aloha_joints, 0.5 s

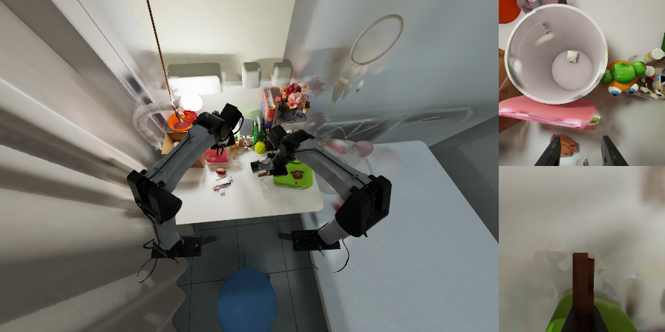R joints 27 104 86 -69 -15 -71, 290 -110 122, -8 26 -96, 99 15 -4, 13. L joints -32 120 117 -70 -20 -42, 428 104 174, 42 14 -90, 22 -97 -5, 36. Camera 51 2 730, 41 -3 -91, -4 -100 2
[-0.566, 2.101, 2.051, -1.222, -0.350, -0.738, 0.38, 0.471, 1.812, 1.499, -1.201, -0.270, -1.242, 0.14]

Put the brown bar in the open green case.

[-0.645, 1.982, 1.844, -1.217, -0.363, -0.963, 0.39, 0.247, 1.713, 1.380, -1.239, -0.344, -1.369, 0.00]
